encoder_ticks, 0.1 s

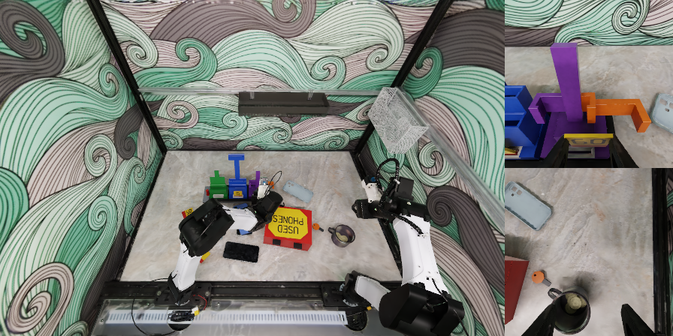R joints -20 65 59 -55 -12 -20, 266 -366 191, 52 3 -85, 6 -100 0, 59. L joints -50 116 61 22 -46 -25, 406 10 92, 92 2 -38, 2 -100 0, 39. Camera -120 60 894, 64 0 -77, 0 -100 1
1821,2783,2714,1421,1914,1817,59,1484,3373,2744,2294,1526,1763,39

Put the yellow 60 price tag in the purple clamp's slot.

1821,2783,2714,1421,1914,1817,60,1494,3384,2745,2244,1526,1773,36
